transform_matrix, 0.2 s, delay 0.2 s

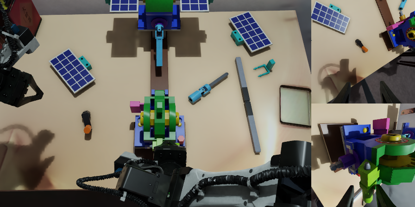R 206 -31 162, 71 0 -71, 70 -5 71, 33. L 309 264 274, 20 -35 -92, -46 -86 23, 46. Camera 12 -7 856, 41 0 -91, -1 -100 -1
right matrix: 0.034 0.705 0.709 0.206 0.999 -0.046 -0.003 -0.031 0.031 0.708 -0.706 0.162; gripper: 0.033
left matrix: 0.868 -0.457 0.196 0.309 -0.375 -0.860 -0.346 0.264 0.327 0.227 -0.918 0.274; gripper: 0.046

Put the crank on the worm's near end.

right matrix: 0.104 0.730 0.676 0.193 0.995 -0.073 -0.074 -0.060 -0.004 0.680 -0.733 0.197; gripper: 0.034
left matrix: 0.966 -0.215 0.145 0.333 -0.179 -0.957 -0.228 0.248 0.188 0.194 -0.963 0.220
